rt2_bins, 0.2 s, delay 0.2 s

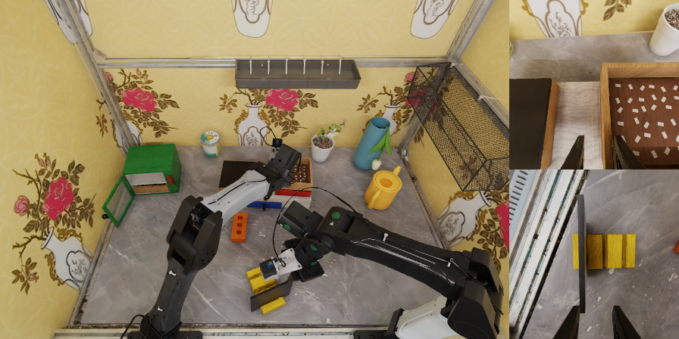R 144 -26 157, -8 34 -94, 92 38 5, 30. L 487 -6 147, 71 -5 -70, -9 -100 -1, 25. Camera -130 61 894, 65 0 -76, 0 -100 0

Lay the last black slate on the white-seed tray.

0 140 130 129 131 111 123 169 133 151 125 125 132 129 178
